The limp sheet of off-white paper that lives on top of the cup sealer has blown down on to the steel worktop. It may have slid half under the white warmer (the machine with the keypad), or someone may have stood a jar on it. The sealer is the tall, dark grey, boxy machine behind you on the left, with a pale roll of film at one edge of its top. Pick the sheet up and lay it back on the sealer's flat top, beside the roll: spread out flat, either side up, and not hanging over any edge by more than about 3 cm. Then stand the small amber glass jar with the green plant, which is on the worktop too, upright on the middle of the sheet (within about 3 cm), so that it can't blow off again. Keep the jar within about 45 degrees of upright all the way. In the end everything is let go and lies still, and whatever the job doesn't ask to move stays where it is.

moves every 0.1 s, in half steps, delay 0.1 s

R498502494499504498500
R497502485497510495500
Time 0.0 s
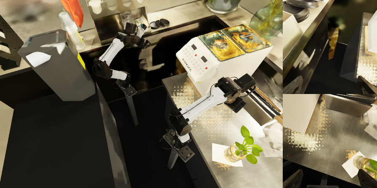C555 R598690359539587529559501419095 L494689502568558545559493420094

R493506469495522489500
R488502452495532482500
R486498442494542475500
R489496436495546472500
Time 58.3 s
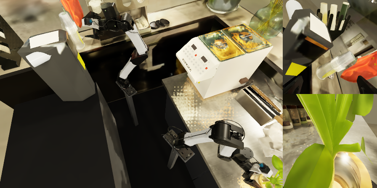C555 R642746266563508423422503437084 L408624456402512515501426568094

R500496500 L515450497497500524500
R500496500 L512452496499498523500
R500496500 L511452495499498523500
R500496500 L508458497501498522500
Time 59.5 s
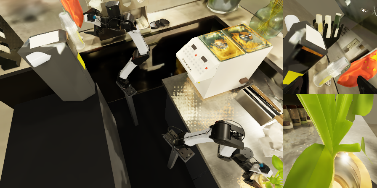C555 R642746266563508423422503437084 L410617455401500514509428568094

L494508502
L496506501
L494506502
L496504501
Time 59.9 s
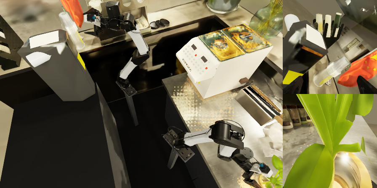C555 R642746266563508423422502437084 L410618455401501514509428568094

L498504501
hold
hold
L503500498
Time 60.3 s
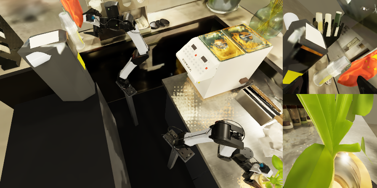C555 R642746266563508423422502437084 L409618456401502515509428568094

L503502498
L503502498
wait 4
R502486499 L505500507498506501500
R502472499 L506502513496510501500
R506446508499496498490 L513502525490520502500
R510418517499494498490 L517504532483528504500
R510416517499494496490 L518502529486524505500
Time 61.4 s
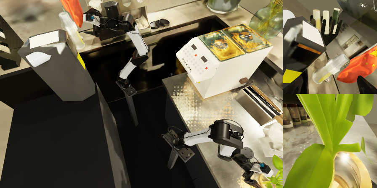C555 R642745267564512424423499436084 L410619459403502524515430570094

R516402533498488490490 L520502525485524506500
R522400553497482485490 L519502521485520506500
R528398568498476487490 L522504528483528507500
R527394576498474484490 L523504525483526507500
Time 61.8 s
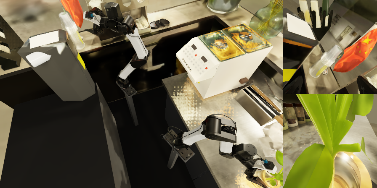C555 R644737273569514429428498430084 L412619464408503539528435571094

R524392579498472484490 L526504523484526509500
R518394578497474482490 L525502522485524510500
R512412558498480484490 L521502512489518508500
R507414559498480484490 L521500512489518508500
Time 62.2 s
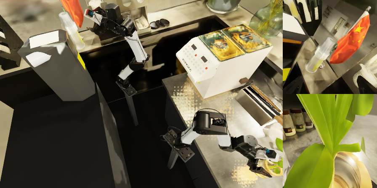C555 R647728285579513440439499421084 L415620468415503552540442570094

R502414565501478484490 L523500515488522511500
R500404576500474483490 L526500516486524512500
R503404564501480480490 L521498509490518510500
R499402564501478480490 L522498507491516511500
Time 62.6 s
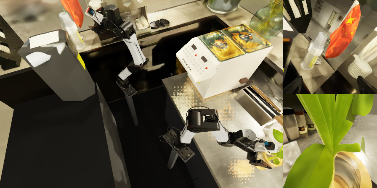C555 R647724296585515450449499414084 L418620472423504564553447567094

R493406566502478482490 L523498508491518511500
R488400577502474482490 L529500509489522512500
R491406563501478480490 L525500507491518511500
R484408565501478480490 L523500505491518511500
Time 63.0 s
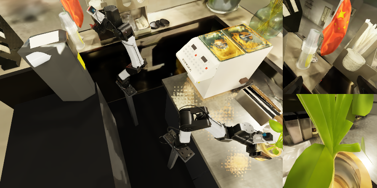C555 R646717306591515461460499408084 L421621474431504572562453563094

R477414565502478482490 L525502507492522513500
R471412577503474483490 L530502511490528514500
R478414562503478480490 L522502504494518512500
R475412562503476480490 L522496499495514513500
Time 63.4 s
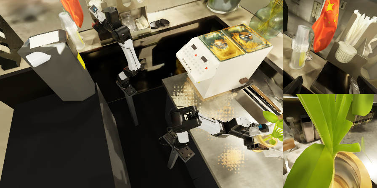C555 R643712317595515472472500404084 L425621477442504581573459555094

R466416563505476482490 L523498501495518513500
R457416574505472482490 L531498505493526515500
R465420561505476482490 L525500504494520512500
R461422559505476482490 L523500501495518511500
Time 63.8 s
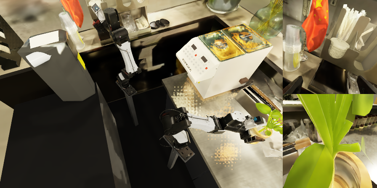C555 R638707327598515485485500401084 L429622478451504587581465547094

R455426558506474484490 L524502500496520512500
R445424568506470484490 L532502504496528512500
R456426556506476481490 L524502500498520511500
R452428553507474483490 L522498499500518510500
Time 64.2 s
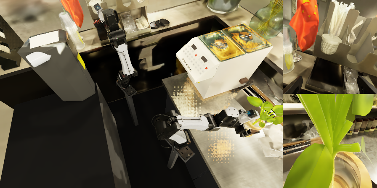C555 R631703336599515499499501400084 L432622480463505593588470537094

R445436554507474485490 L524500503500522510500
R431436558507470485490 L531500505501528509500
R444438549506474484490 L523498501503520508500
R442440546508474484490 L520494498503518508500
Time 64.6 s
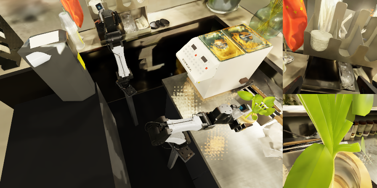C555 R622700345598514513513502401084 L436625482476507597593474525094

R436446545507472485490 L523492498506522508500
R422448553508468487490 L533492501506530508500
R438446541508474487490 L522492499507520507500
R437448539508474487490 L519488496507518507500
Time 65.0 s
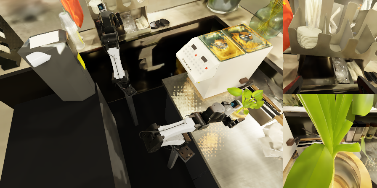C555 R612698352595514527527502404084 L441626483491508599597476511094

R432454536508472487490 L524488495507522507500
R418452540508468487490 L532490497509528509500
R414440548511462485490 L534492496510530508500
R419436555511460488490 L535492495510532508500
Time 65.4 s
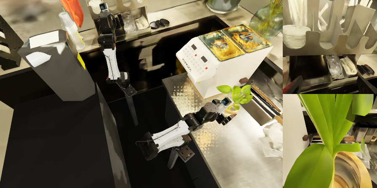C555 R602697358590514541541502409084 L445627484504508600598479498094

R429436552510464490490 L533488491512532506500
R432418550511464488490 L534486489512532506500
R432392546514466485490 L531490488511530505500
R435376543519468482490 L529488489511528505500
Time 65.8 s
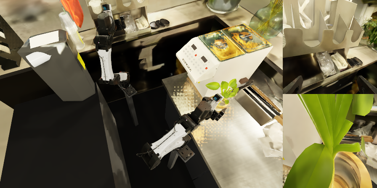C555 R591698367580519558558502419084 L452628483525508597596483477094

R431368541521466481490 L528490488511528505500
R429374535520466483490 L530490486511530505500
R433388530518468487490 L528492485511528505500
R428394526517466490490 L527492483512528504500
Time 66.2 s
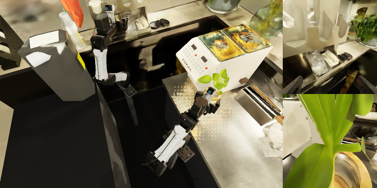C555 R581688374567515572573502432084 L458629482543509590590486459094

R422394525517464490490 L528492480512530504500
R425398519517468490490 L527490479513530501500
R422394514520466491490 L527488476513532501500
R421394506521466492490 L527490476513532501500
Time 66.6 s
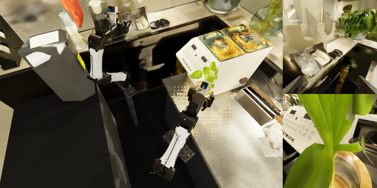C555 R568682380550516585586502449084 L463631479558509581581490443094

R436400499520472493490 L524490478512528499500
R431400502521466495490 L526492474512532499500
R425400509519460496490 L530492469512536499500
R439412507519468496490 L520490473512528499500
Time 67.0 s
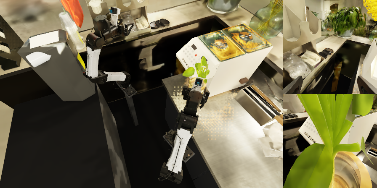C555 R559675382535516592593503464084 L469633476573509568569493428094

R433414513519462496490 L527490476512532496500
R432414514522458497490 L536494475511536495500
R423408515520450498490 L560498470508546494500
R414400514523444498490 L569498476507542493500
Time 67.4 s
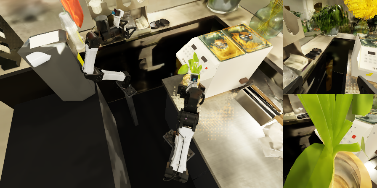C555 R550672386517518597598504482084 L476635471587510549549496413094

R429406504525456497490 L550488487508526490500
R430408498527458496490 L551488481506526488500
R429410494525458497490 L553488482505524487500
R437412493525462497490 L549490480504524488500
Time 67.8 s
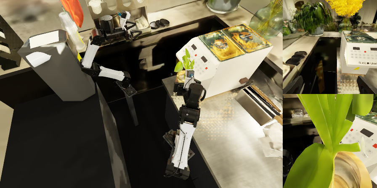C555 R541669389497517599600506502084 L486638468594510533534498406094

R447416491525468497490 L555494466502530489500
R455422488525474497490 L556492451502538486500
R462424485524478495490 L557496445502540489500
R471426486524484495490 L555502439502540489500
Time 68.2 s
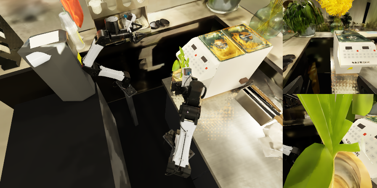C555 R536666390485516598599508514084 L495642463598510517517497402094

R477428485524488495490 L551498437502538489500
R481432484522492497490 L549500441502534489500
R484434484522494497490 L544502437502532489500
R485434486522494497490 L542504431499532488500
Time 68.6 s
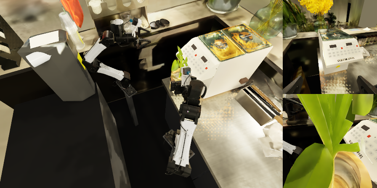C555 R535665390482515597598507517084 L502646453600509498498497400094

R488440486520494498490 L539508431499532488500
R490456490518496497490 L539506434499528488500
R497474495512498499490 L540502435499524488500
R502490499 L540500425498524490500
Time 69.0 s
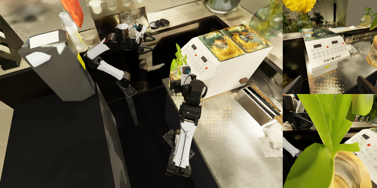C555 R533658388479507598598504520084 L508651441597509478478497402094

R504498502 L538500422496522488500
R504504502 L536502426496516488500
R505506504 L534500427495514486500
R504506502 L525488453495506486500
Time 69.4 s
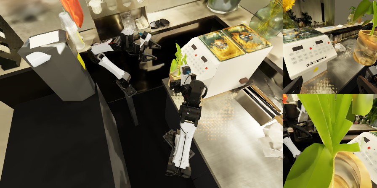C555 R532657388478505598598504521084 L513655426592509463463498407094

R504506502 L519490450494506487500
R504506502 L511490443494506487500
R504506502 L509498425492512489500
R504506502 L511498446493506490500
